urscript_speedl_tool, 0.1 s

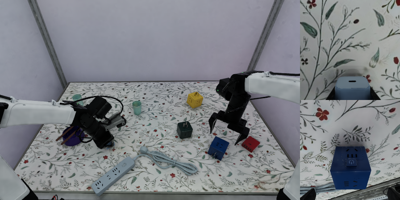R 284 560 421, -15 97 -21, 80 0 -60, 94. L -188 616 440, 24 95 20, 61 2 -80, 38. Camera 650, -1 65 76, 100 2 0

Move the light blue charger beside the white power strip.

speedl(in_tool([0.000, 0.000, 0.000, 0.00, 0.00, 0.00]), a=5) # right
rq_move(0) # right
speedl(in_tool([0.000, 0.000, 0.000, 0.04, -0.02, 0.01]), a=5) # left
rq_move(191) # left
